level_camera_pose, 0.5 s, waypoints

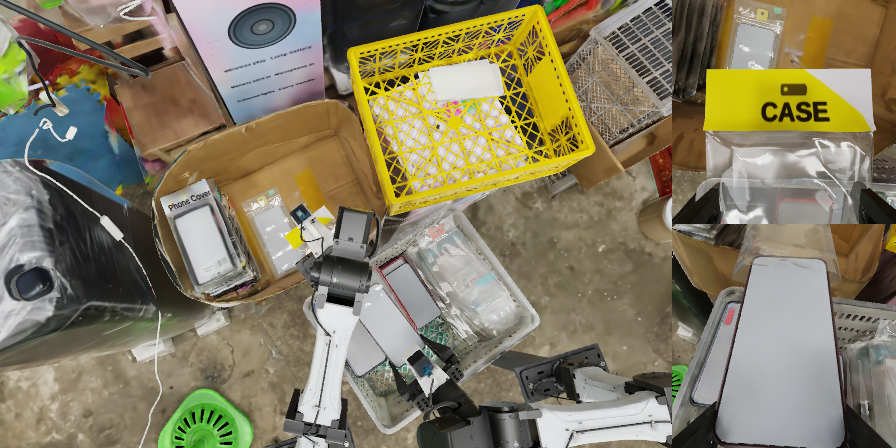R 139 928 -68, -50 60 63, 77 -3 64, 74. L -15 925 127, -18 94 30, 79 -5 62, 83. Camera 1857, 0 98 19, 100 0 0
R535732233450560563577497564074 L496731282482594530579495562083

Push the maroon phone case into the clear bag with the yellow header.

R532732235449560562577499564063 L496731282481593530578496562072
